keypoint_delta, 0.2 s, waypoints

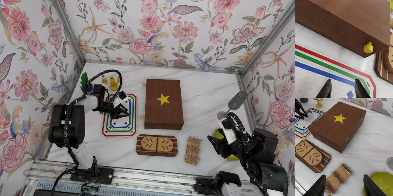R 295 658 246, -40 58 71, 87 -1 50, 56. L -106 822 436, 80 59 8, 33 -32 -89, 35. Camera 899, 1 84 54, 100 -2 0

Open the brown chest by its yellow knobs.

R500500500496500498504500502 L528485490481524480496506498
